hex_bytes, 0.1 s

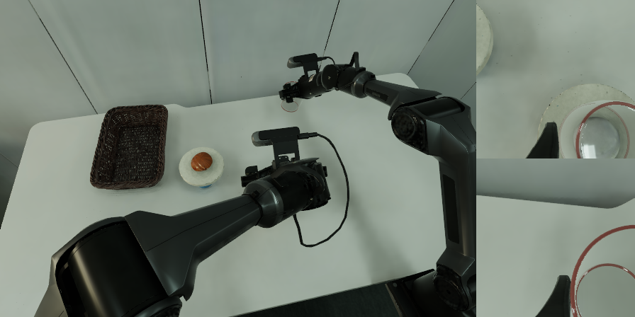R 178 609 667, -29 77 57, 93 8 36, 71. L 86 518 311, -2 83 56, 99 -5 11, 91. Camera 711, 0 83 56, 100 0 0

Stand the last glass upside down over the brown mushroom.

8047A278985C7E88D16DA86C7E77F57927D475F12C
